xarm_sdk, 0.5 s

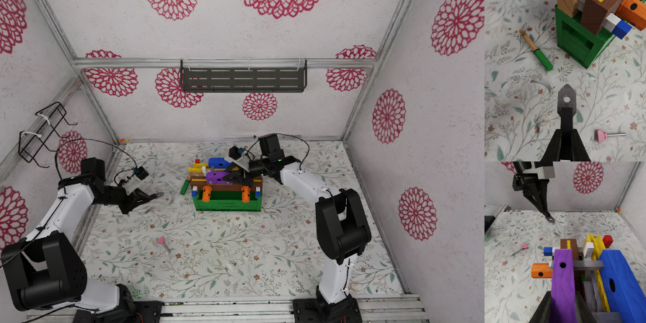R 377 2 215, 5 93 -36, 100 -4 3, 22. L 325 280 159, 37 -53 -76, -79 -61 5, 11. Camera -117 -51 881, 64 0 -77, -1 -100 -1
right.set_servo_cartesian([377.4, 2.2, 214.7, 175.2, -68.7, 92.0])
right.set_gripper_position(203)
left.set_servo_cartesian([324.8, 280.3, 158.8, 176.6, -40.1, -50.2])
left.set_gripper_position(104)

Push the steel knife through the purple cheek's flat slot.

right.set_servo_cartesian([377.4, 2.2, 214.7, 175.1, -68.7, 92.2])
right.set_gripper_position(0)
left.set_servo_cartesian([311.2, 209.8, 211.0, 179.3, -21.4, -32.8])
left.set_gripper_position(0)
